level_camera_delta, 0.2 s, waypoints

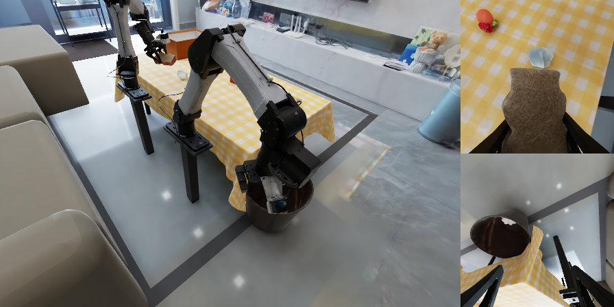R 108 490 394, -4 99 15, -97 0 -23, 94. L -346 470 1245, 58 79 -22, -37 1 -93, 62. Camera 553, 4 68 73, 100 -5 0

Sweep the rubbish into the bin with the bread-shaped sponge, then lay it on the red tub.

R500500500500500500501 L500497493496500499486
